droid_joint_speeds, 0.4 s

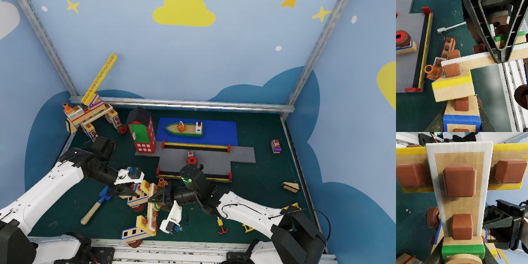R joints 52 79 43 7 -41 -104, 150 59 176, -10 92 -38, 7 39 92, 31. L joints -17 74 60 -65 43 73, 194 129 170, -7 -69 -72, -100 7 3, 31. Camera -115 -76 901, 62 -1 -78, 3 -100 3

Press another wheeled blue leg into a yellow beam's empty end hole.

[0.00, 0.02, 0.00, 0.02, 0.00, 0.00, 1.00, 0.06, 0.03, -0.03, -0.01, 0.02, 0.08, 1.00]
